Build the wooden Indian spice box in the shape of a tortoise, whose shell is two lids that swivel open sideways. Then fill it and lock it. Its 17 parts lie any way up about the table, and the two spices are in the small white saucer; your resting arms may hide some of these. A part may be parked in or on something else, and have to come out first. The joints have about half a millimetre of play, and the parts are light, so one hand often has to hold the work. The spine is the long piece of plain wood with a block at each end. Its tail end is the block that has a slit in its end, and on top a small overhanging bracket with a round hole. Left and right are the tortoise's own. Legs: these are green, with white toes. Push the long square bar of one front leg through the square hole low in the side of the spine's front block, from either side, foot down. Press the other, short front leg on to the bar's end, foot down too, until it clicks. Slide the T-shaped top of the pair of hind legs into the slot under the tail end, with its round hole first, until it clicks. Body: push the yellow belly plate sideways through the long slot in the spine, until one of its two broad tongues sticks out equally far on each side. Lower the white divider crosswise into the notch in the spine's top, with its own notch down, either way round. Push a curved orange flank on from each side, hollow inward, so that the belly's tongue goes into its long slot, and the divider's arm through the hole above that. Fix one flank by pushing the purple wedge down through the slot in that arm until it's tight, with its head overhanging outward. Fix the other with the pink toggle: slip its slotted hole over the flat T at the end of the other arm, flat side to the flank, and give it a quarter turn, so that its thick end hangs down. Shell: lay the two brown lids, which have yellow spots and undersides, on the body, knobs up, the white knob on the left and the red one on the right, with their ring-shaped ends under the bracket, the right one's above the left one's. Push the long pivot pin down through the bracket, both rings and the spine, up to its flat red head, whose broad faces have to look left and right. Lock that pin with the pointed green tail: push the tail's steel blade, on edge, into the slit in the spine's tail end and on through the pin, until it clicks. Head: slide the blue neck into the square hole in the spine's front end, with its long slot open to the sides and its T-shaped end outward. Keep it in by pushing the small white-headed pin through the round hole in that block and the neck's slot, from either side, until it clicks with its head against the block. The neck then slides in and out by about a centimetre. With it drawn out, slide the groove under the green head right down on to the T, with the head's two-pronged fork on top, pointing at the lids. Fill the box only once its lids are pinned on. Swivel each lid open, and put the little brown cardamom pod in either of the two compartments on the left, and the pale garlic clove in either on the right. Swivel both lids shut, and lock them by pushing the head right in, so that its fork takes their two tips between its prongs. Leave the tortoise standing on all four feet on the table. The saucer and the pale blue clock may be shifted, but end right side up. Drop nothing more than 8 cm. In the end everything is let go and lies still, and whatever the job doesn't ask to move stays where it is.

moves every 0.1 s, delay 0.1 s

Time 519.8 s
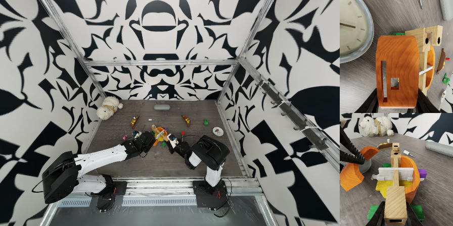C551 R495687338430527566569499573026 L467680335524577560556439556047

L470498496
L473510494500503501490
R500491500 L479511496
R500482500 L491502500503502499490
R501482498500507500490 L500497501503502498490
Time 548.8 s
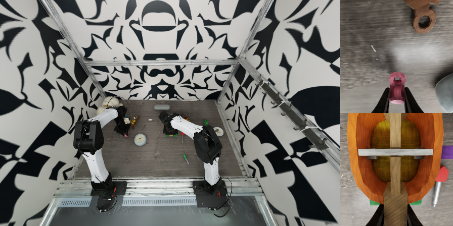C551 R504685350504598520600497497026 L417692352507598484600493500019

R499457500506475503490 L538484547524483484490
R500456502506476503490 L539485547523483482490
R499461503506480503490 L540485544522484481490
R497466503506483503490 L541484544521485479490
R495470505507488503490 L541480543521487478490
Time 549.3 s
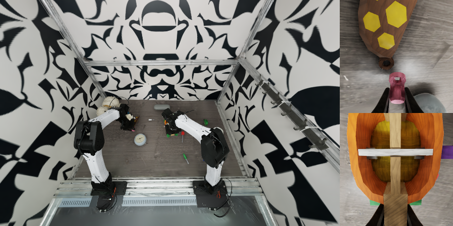C551 R507678348498598518597498523026 L428694364525597506595474516019

R492472507507493504490 L542477544521487477490
R492473509508496505490 L543473542521489475490
R492473509508498505490 L544470540521490474490
R491473510508499505490 L545466537520492473490
R491473510508499505490 L545461535520493472490
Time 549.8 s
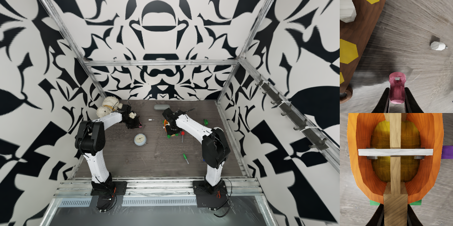C551 R507677347497598517596497529026 L439695373543587523584452525019

R492475510508499505490 L545456532520495471490
R493481508506499504490 L545453528519497470490
R496491505504500502490 L544448523519499470490
R497500504 L544445520518501469490
R499504502 L544442513517504469490
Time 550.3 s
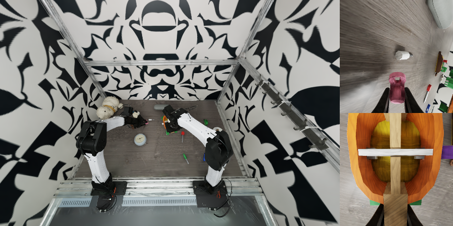C551 R505670350493597524596500529026 L453691379566566536561425525019

R500504502 L543440508517506469490
R500504502 L541439500516508469490
R500504501 L540440494516510470490
R501504500 L537440487515513471490
R501504500 L535440482515515472490
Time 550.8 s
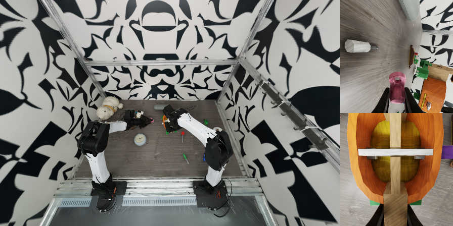C551 R505670350492596525596501529026 L464683378583542537538409519019

R502504500 L532445474515518473490
R502504499 L530451467514520474490
R501504499 L525464464513521478490
R501504499 L520476465511520483490
R501504499 L515484468510517487490
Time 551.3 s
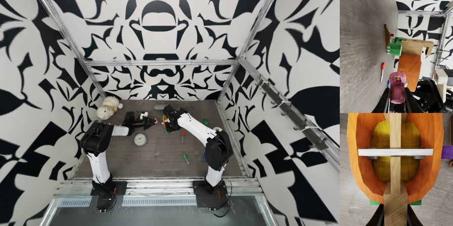C551 R505670351492596525596500529026 L474674369596515523513401509019

R501504499 L511485472510514489490
R500503499 L512485478510512491490
R500503500 L513486483510510493490
R500502500 L513487486510508495490
R500502500 L513488488509507496490
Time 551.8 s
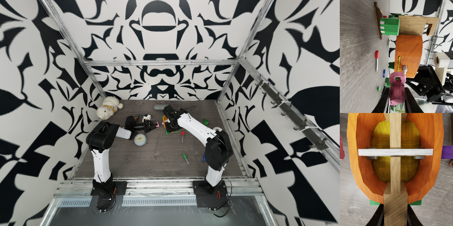C551 R505671350493597525596500529026 L478674361599504511504400507019

L512490489508506496490
L511493490508506496490
L511493491507505496490
L509491493508504497490
L507488495508503497490
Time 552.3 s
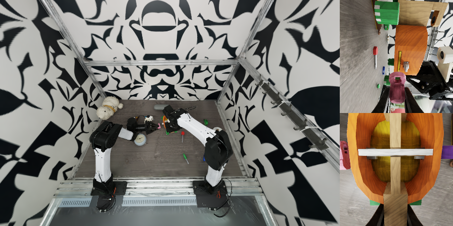C551 R505671350493597525596500529026 L481675358600503506502400506019

L505487496508503497490
L504488497508503497490
L504489497508503498490
L504489497507502498490
L504490498507502498490
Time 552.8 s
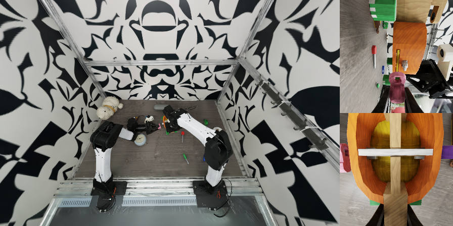C551 R505671350493597525596500529026 L481674358600502505501400504019

L503491499506501498490
L502493500504501499490
L500496501
L500498501
hold
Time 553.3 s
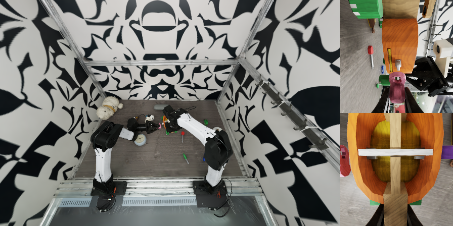C551 R505671350493597525596500529026 L482672357600500504500400499019

hold
L502499501
L505499502499500499490
L508498502
L509499502497500499490
L506503501497500500490
L503505502497499500490
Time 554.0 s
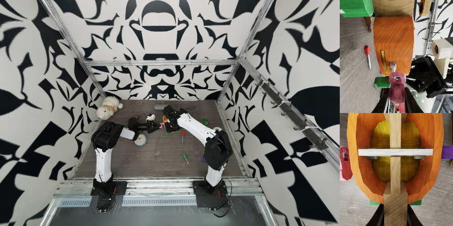C551 R505671350493597525596500529026 L484670357600499501499400498019

L501506503497498500490
L500506503497498500490
L500505503
L500505503
L500504503
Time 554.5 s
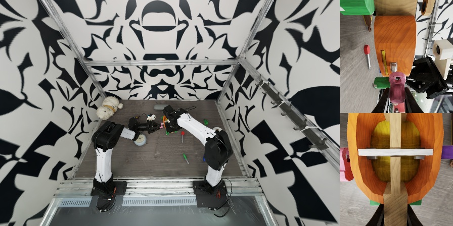C551 R505671350493597525596500529026 L485671357600499502499400500019

L500502502
hold
hold
hold
hold
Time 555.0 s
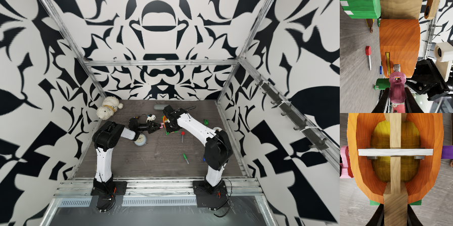C551 R505671350493597525596500529026 L485672358600499503499400501019

L501500500
L503500501
L504500501
L504501501
L504502501
L504502501
L504502501
L505502501500501501490
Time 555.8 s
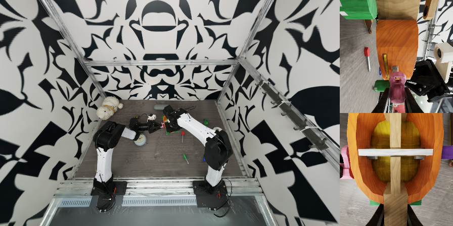C551 R506671351494597525596499529026 L486671358600498503498400500019

L504502501
L503502501
R498500499 L502502500
R497500499 L502502499
R497500499 L502502499
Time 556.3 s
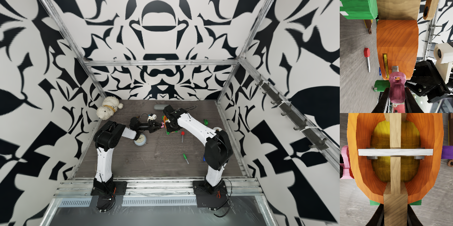C551 R506671351494597525596499528026 L486671359600499503499400500019

R498500499 L502502499
R498500499 L502501499
R498500499 L502501499
R498500499
R497499499
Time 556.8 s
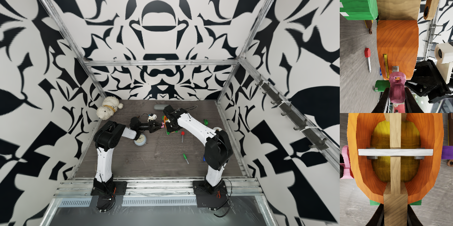C551 R506671351495597525596498528026 L487672359600499503499400500019

R497500499
R497499500
R497499500
R497499500 L498502500
R497499500 L495504500
R497499500 L495506500
R497499500 L495507501
R497499500 L495507501
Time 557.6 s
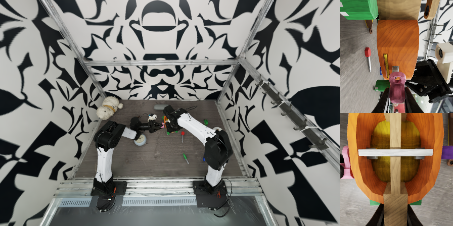C551 R506671351494597524596499528026 L487672358600499502499400500019

L495505501
R503498503 L495503501
R505499503 L494503502
R505498503 L494504502
R504498503 L495503500
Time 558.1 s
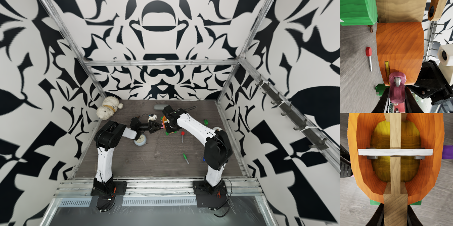C551 R504671350492597523596501529026 L487673358600499501499400499019

R504499503 L496503500
R504499503 L496503500
R504499503 L496503500
R504499502 L496503500
R504499501 L499502499
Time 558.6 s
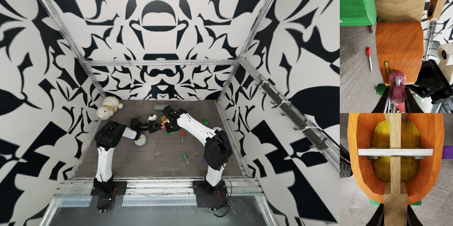C551 R504671350491597524595501530026 L486673358600499501499400498019

R503499501 L501500499
R503499501 L502500499
R503499500 L503499499
R503499500 L504498499
R503499500 L505497499
R502499500 L505497499
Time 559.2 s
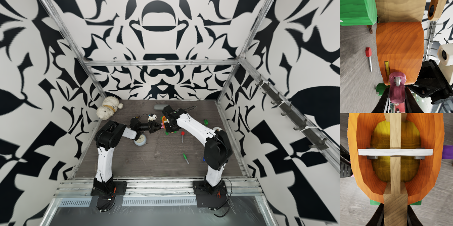C551 R504671350492597524595500530026 L486673358600499501499400498019

R502499500 L504497499
L504497499
L504497500
L503497500
L502496500
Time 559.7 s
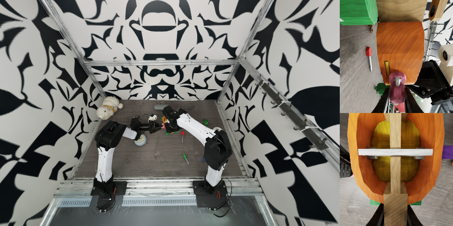C551 R505671350494597524595499530026 L487673358600499501499400500019

R499499502 L501496501
R498499502 L500496501
R498499501 L500496501
R498499501 L500496500
R498499501 L500496500
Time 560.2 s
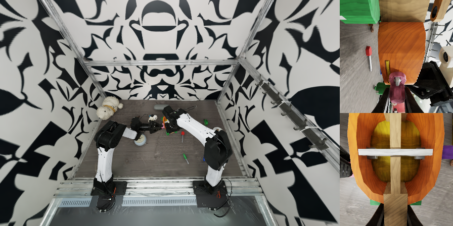C551 R505671350494597524595498530026 L487673358600500502500400502019

R498499501 L500497500
R498499500 L500497499
L500497499
L500497499
L500497499
L500497499
L500498499
L500498499
L500498499
L500498499
L503498500
L506498501
L506498502
L504498503
L504498502
L504498502
L504498502
L503499501
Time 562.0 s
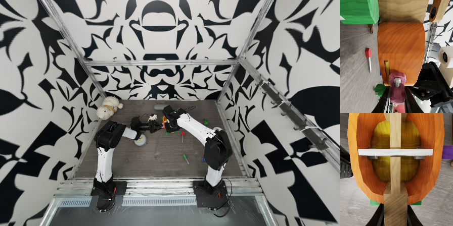C551 R505671350493597525596500529026 L488672359600499503499400501019

L503500500
R500502498 L502501500
R500502498 L502501500
R500502499 L501501499
R501502499 L501502499
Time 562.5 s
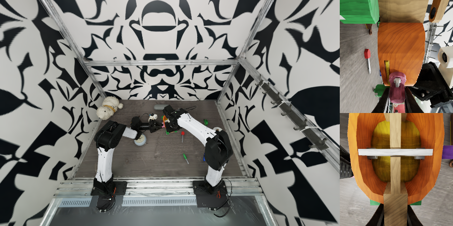C551 R505671351493596525596500528026 L488672359600499503499400500019

R501502499 L501501499
R501502499
R500502499
R500502499
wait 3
L499502501504500501490
L499503500508500502490
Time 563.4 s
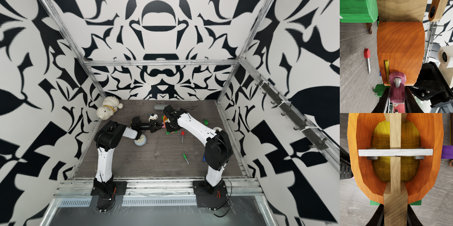C551 R506671351493597525596500528026 L489672359600499502499400499019

L499504501513500504490
L499505501516500505490
L499504501517499506490
L499504501518499507490
L499504501519499507490
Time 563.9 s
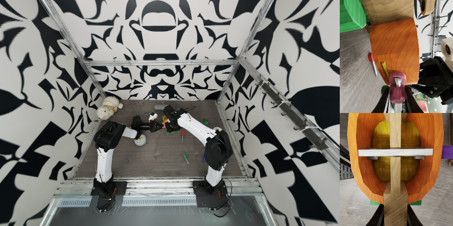C551 R506671351493597525596499528026 L489673359600503502503402481019

L498505501519499508490
L498505501520499508490
L498504502520499508490
L498504502520499507490
L498504503520499507490
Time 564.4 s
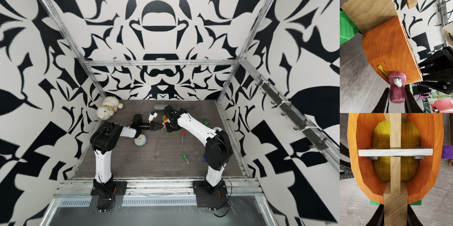C551 R506671351493597525596499528026 L488675360599511504511412454019

L498504503520499507490
L498504503520498508490
L498504503520498508490
L498504504520498508490
L497503504520498508490
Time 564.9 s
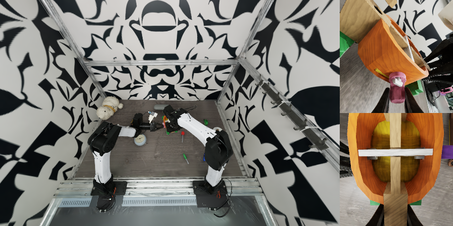C551 R506671351494597525596499528026 L488676361598516508517428432019

L497503504520498508490
L497503504520498508490
L497502504520498508490
L497502504520498508490
L497502504520498508490
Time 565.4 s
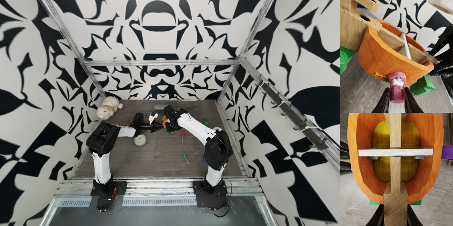C551 R506671351494597525596499528026 L488677362597521513523450416019

L496502504520498508490
L496502503521498508490
L496501503521498508490
R499501498 L496501502521498508490
R499501498 L496501502520498507490
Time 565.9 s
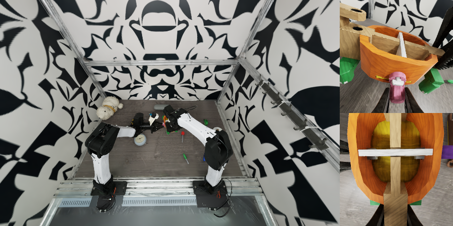C551 R506671351494596526596498528026 L488677364595525520526476407019

R499501498 L496501502520498507490
R499501498 L496501502518498506490
R499500498 L496500502516498505490
R499500498 L497499501510498504490
R499499498 L497499500506498503490
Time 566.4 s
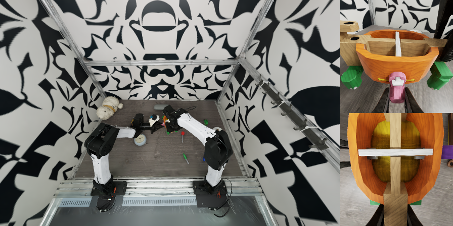C551 R506671351494597526596498528026 L487678365593526525526497404019

R499499498 L497499499503498502490
L497499498
L497499498
L498499498
L498499498
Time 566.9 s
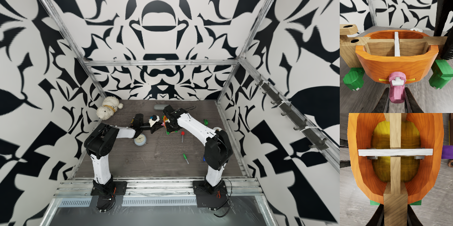C551 R506671351494597525596499528026 L487678365593526527527500404019

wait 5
L498499501
L497499501
L497499501
L497499501
L497499501
L497499501
L498499501500500499522
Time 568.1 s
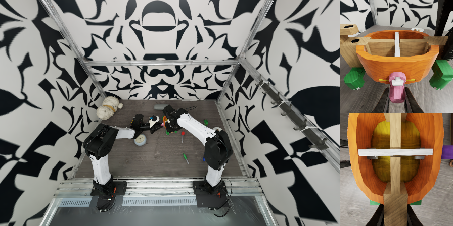C551 R505671351493597525596500528026 L487678364592527527528500404019

L499499500500500499522
L499499500500500499518
R505499504
R505499505
R505499505
R505499504 L489496497
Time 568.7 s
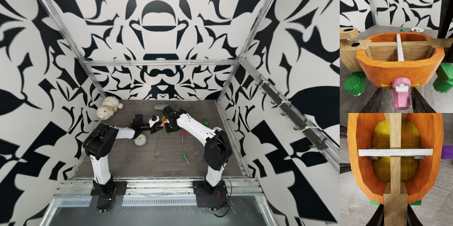C551 R504671349492597523595500530026 L487678364592527528528500404039

R503499504 L479493493
R502499503 L471492491
R502499503 L469492491
R502499503 L480498492
R502499502 L491505492497503502500
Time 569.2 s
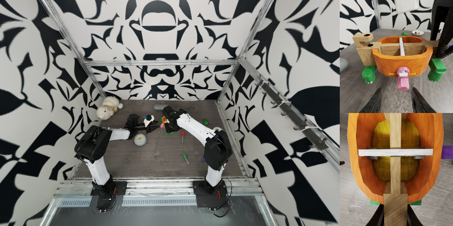C551 R504671349492597523595500530026 L478673363592524530531502405039

R503500501501497500490 L488505492496503503500
R505501500501494500490 L478501493496502503500
R507503499501489500490 L467490495497501502500
R507504497500485500490 L463484496497501502500
R504501496501484501490 L471489494496503502500
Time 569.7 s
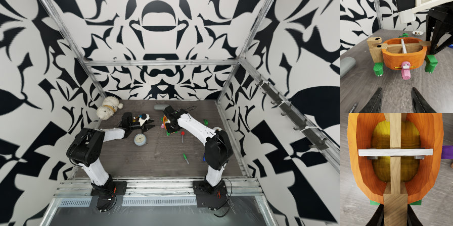C551 R507673350493597522593498536026 L468667363592524531531504405039

R502500496501481503490 L475490492495504502500
R502501496501478503490 L476487492495504501500
R502502496501475503490 L483491493495503501500
R502503497501474503490 L491495494496503500500
R501503496501473503490 L500502495496503500500
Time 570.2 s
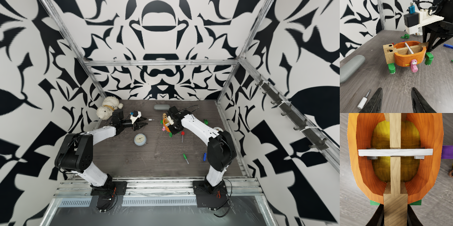C551 R511675350490597520584498554026 L459661362592525531531504405039

R500503496500473504490 L502505496496503500500
R499503497500472504490 L502504497496502500500
R498503497500472504490 L502504498497502500500
R497504496500472504490 L501503499497502500500
R496506495499471504490 L501503500
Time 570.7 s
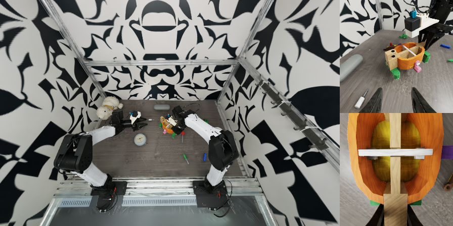C551 R514677351485597517565497576026 L459661361592526528529501404039

R495509495498471504490 L501504500
R495510495497471504490 L501506500
R493513495496472504490 L500506500
R492514496495472504490 L500505501
R491514496494472504490 L500502501
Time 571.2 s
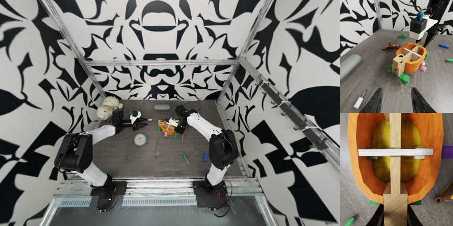C551 R516679352481597513537495593026 L459662361593526527528500404039

R490511497495472504490
R489510496494472504490
R489511494494472504490
R488511492493472504490
R489511490492472504490
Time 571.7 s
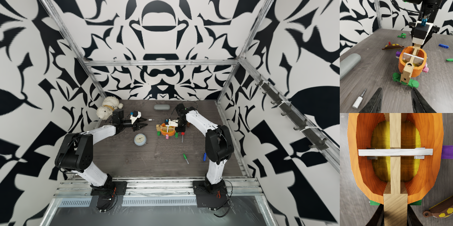C551 R516681355480598508506493600026 L459662361593527527528500404039

R487508489491472504490
R486507488491472505490
R486506487490473505490
R486506484489473504490
R485507483489473504490
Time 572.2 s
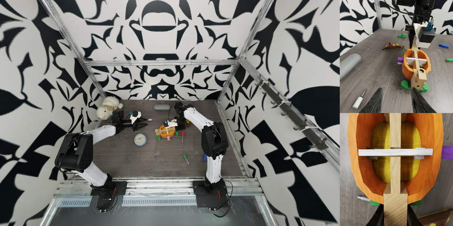C551 R513681359480598503476492597026 L459662361593526527528500404039

R485507482488473503490
R485508480488475503490
R485508479487476503490
R486512476487481503490
R489515475487486503490
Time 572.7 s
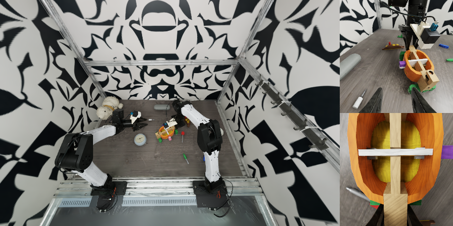C551 R511681361481598499453492588026 L459662361593526527528500404039

R491517475487491503490
R492518476487494504490
R492520476486496503490
R492521476486497503490
R492522476486498503490
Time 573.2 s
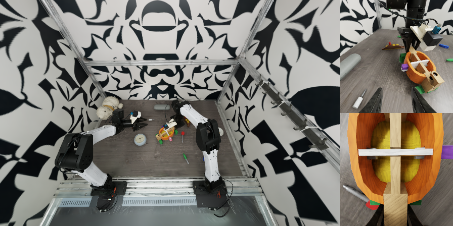C551 R510683361482598497445492583026 L459662361593526527528500404039

R492520475487498504490
R492517475487498504490
R493515475487498503490
R495514476487498502490
R495514476487499502490
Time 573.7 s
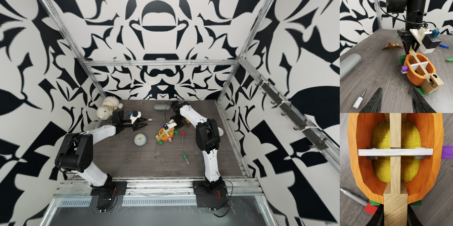C551 R510685361480598496445492583026 L459662361593526527528500404039

R495514476487499502490
R495513478488499502490
R496510481490499501490
R498506486493499500490
R500502492496499500490
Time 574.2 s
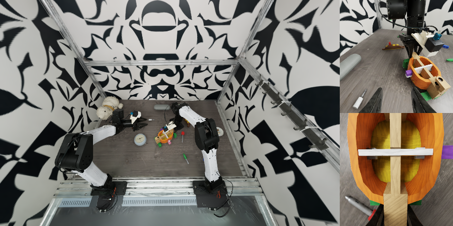C551 R508688356478597487444499583026 L459662361593526527528500404039

R502500497
R501500498
hold
R501500500500501500521
R501500500500501500521
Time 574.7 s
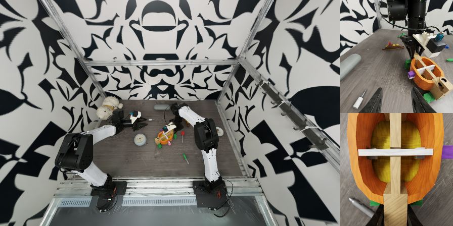C551 R508688355479597485444500583027 L459662361593526527528500404039

R501500500500501500519
R502500503
R502500505
R502500505
R502500505 L498503507497496502500
R502500505 L496505515494493504500
R502500504 L492510525489489507500
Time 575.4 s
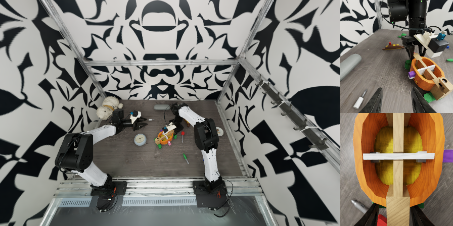C551 R508688354478596484444501583046 L459662363592527528529500404039

R502500503 L489516529485486509500
R501500502 L486521529481483510500
R501499502 L485525527479482511500
L482527525478481512500
L480527524478481512500
